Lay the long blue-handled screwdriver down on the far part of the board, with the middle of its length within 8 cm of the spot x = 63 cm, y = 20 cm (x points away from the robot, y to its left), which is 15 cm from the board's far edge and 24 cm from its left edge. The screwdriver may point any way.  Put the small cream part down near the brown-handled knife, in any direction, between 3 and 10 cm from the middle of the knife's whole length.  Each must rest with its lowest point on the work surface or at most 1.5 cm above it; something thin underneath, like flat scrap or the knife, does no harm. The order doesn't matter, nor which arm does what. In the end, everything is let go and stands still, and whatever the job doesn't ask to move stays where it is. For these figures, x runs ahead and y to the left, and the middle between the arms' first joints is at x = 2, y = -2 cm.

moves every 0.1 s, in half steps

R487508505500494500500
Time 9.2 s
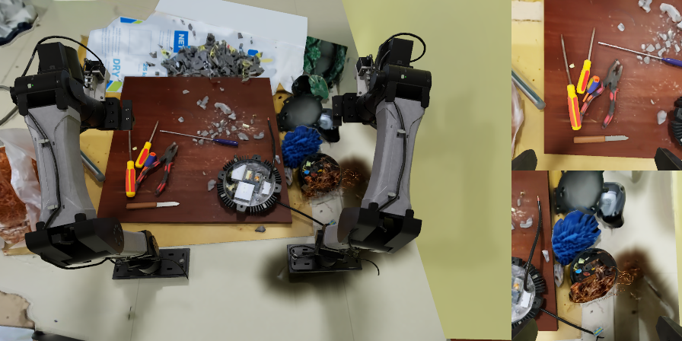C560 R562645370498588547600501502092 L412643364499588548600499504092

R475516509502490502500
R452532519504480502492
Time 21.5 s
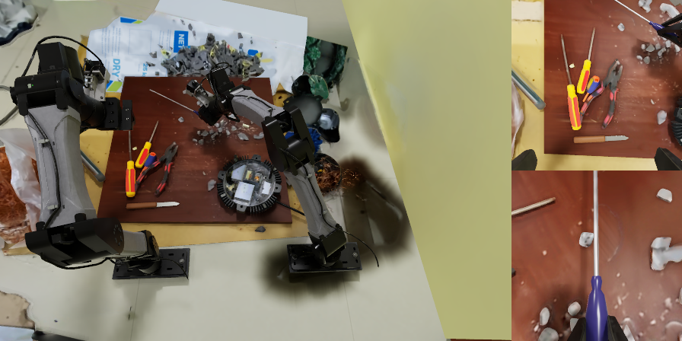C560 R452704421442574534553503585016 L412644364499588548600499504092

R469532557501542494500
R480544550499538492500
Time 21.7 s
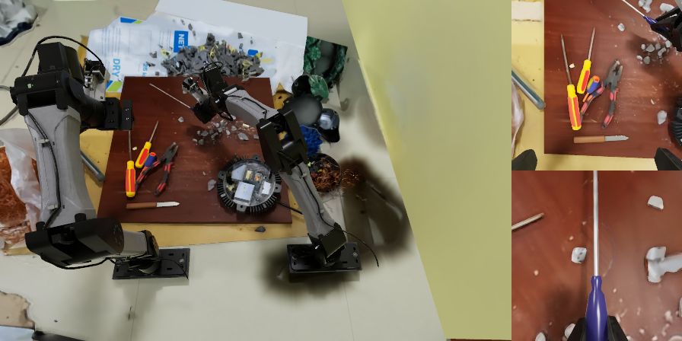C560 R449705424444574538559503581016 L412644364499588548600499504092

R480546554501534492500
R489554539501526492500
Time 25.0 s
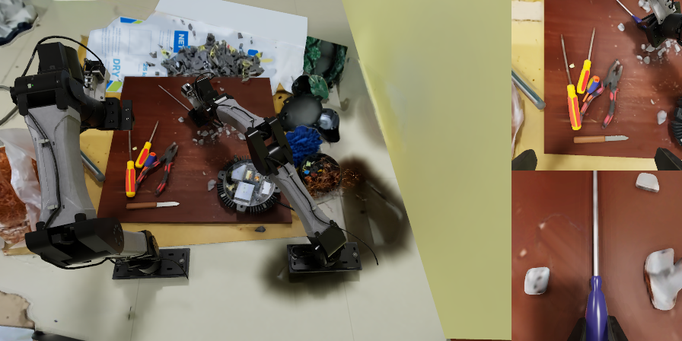C560 R445720432453576545569500572021 L412644364499588548600499504092

R500498500500500500524
R500498500500500500515
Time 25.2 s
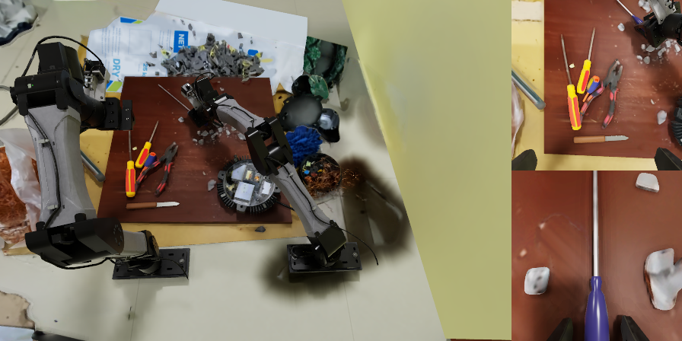C560 R445720432453576545569500572039 L412644364499588548600499504092

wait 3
R504484496
R509472493
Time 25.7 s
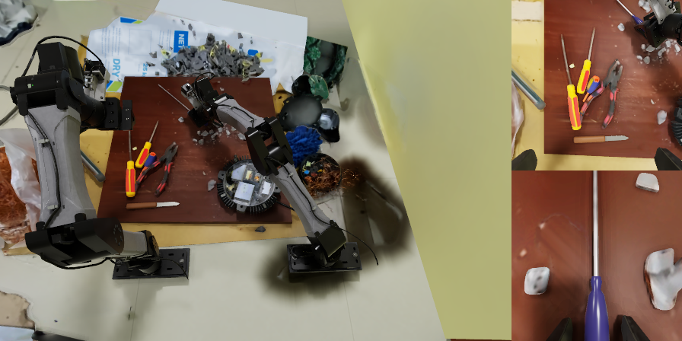C560 R445720432453576545569500572039 L412644364499588548600499504092

R516452486
R520426482
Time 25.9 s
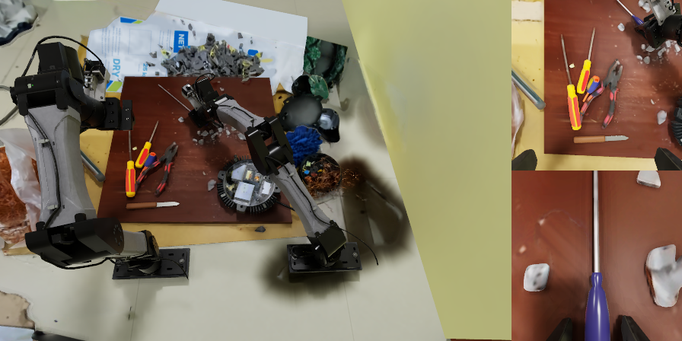C560 R446721431453576545569500572039 L412644364499588548600499504092

R535400474
R543372473
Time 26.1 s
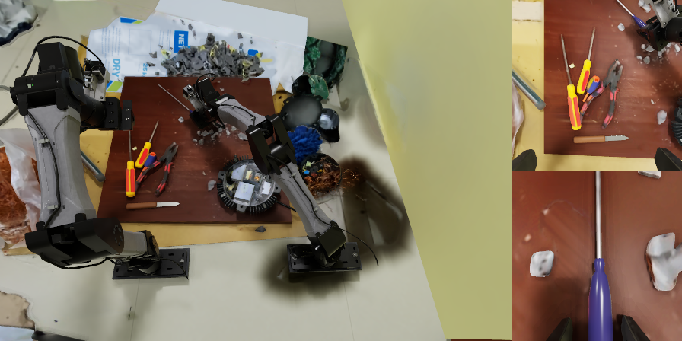C560 R448719428454578543569501572039 L412644364499588548600499504092

R563374475498488496500
R580386485497480492500
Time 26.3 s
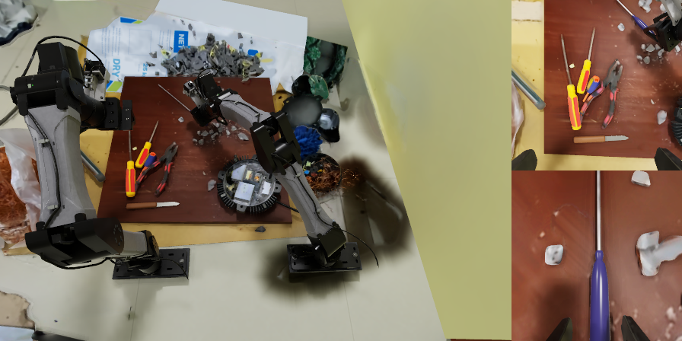C560 R451711427454578543568500573039 L412644364499588548600499504092

R582420489493478487500
R591456478488474482496
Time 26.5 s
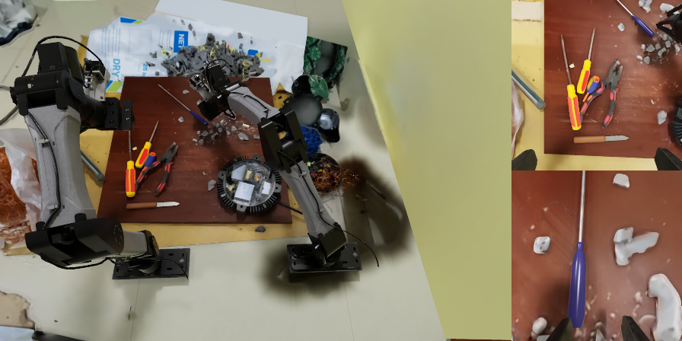C560 R459708428456580541566499575039 L412644364499588548600499504092

R588468468484468480500
R577460465488466482500
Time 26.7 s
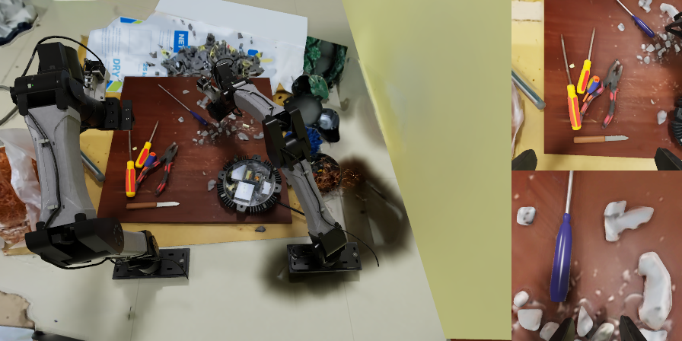C560 R465711427459584534562499578036 L412644364499588548600499504092

R579452465488464484500
R584448470490464485500
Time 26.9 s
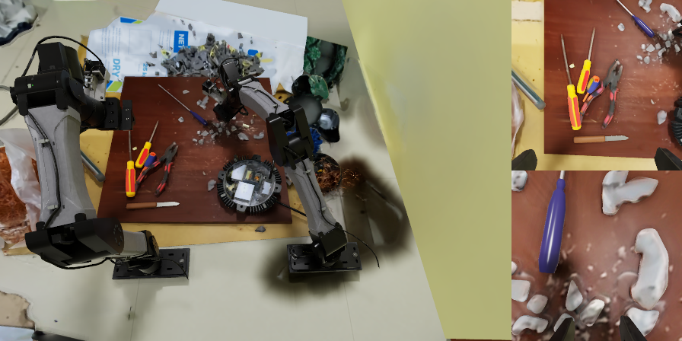C560 R472712426461588528557499582036 L412644364499588548600499504092

R576444471491466487500
R580452469490464485495
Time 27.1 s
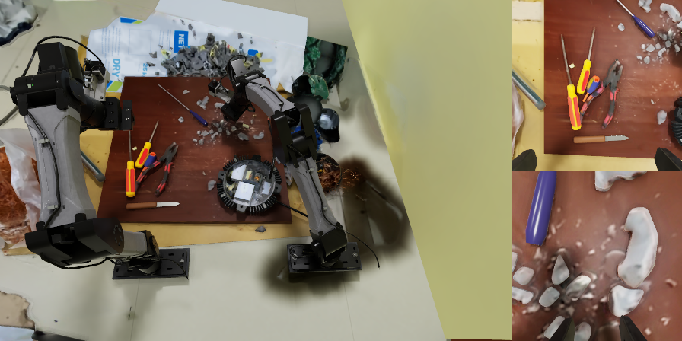C560 R478712426464590524552498585035 L412644364499588548600499504092

R579460465488464484495
R570464466487464486500
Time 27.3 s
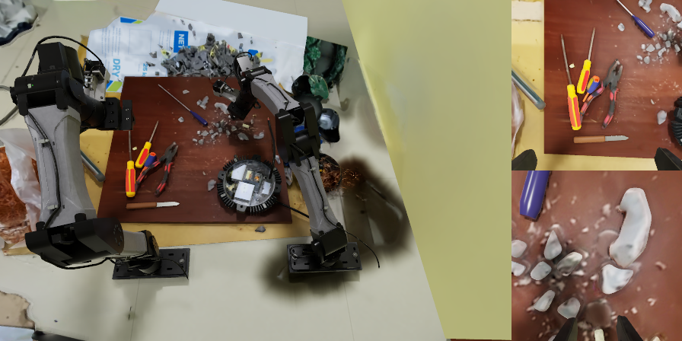C560 R484710426466592521546497589032 L412644364499588548600499504092

R556486466487470488500
R542504465485476492500
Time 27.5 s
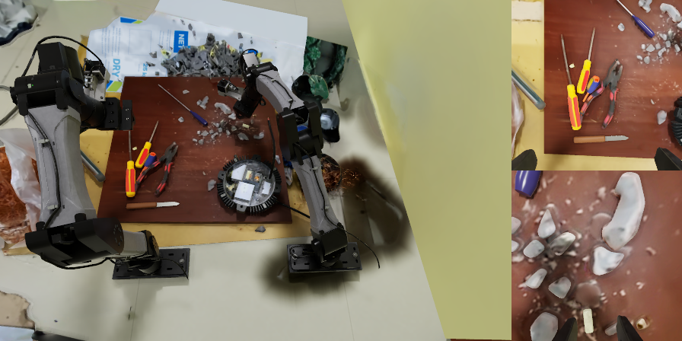C560 R488709426468593519541496591032 L412644364499588548600499504092

R530518465485480494500
R524522467484484496500
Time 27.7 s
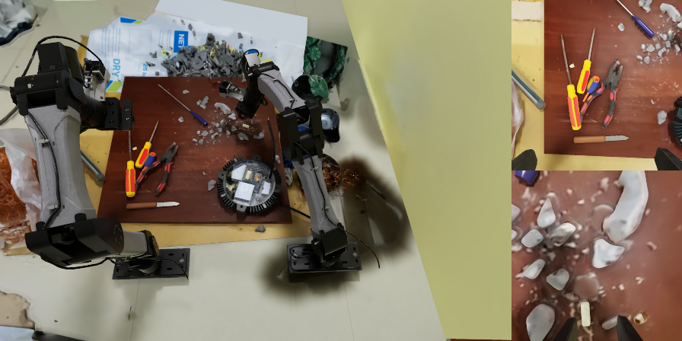C560 R490710426469593518538495592032 L412644364499588548600499504092

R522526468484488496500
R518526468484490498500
